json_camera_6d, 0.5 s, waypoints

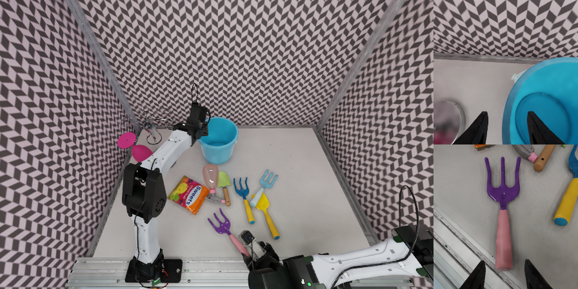R 114 385 619, -41 11 90, 76 -50 41, 44. L -96 -83 831, -8 -19 98, 100 -6 7, 45. Camera 798, -1 -63 -77
{"right": {"position": [0.114, 0.385, 0.619], "rotation": [-0.499, -0.859, -0.119, 0.763, -0.500, 0.409], "gripper": 0.044}, "left": {"position": [-0.096, -0.083, 0.831], "rotation": [-0.044, -0.980, -0.195, 0.996, -0.059, 0.071], "gripper": 0.045}}

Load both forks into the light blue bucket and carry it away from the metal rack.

{"right": {"position": [0.108, 0.420, 0.665], "rotation": [-0.503, -0.855, -0.127, 0.760, -0.508, 0.407], "gripper": 0.044}, "left": {"position": [-0.097, -0.063, 0.858], "rotation": [-0.045, -0.979, -0.198, 0.996, -0.060, 0.070], "gripper": 0.044}}
